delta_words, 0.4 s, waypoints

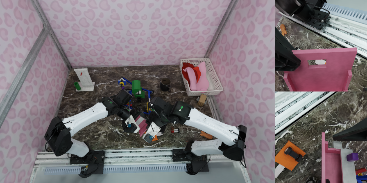R 54 764 282, -50 87 -2, -75 -42 51, 4. L 14 795 306, 73 60 -32, -66 50 -56, 95. Camera 986, 0 83 55, 100 0 0

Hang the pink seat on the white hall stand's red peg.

R right 0 close 4 L right 16 down 14 near 7 tipaway 0 open 1
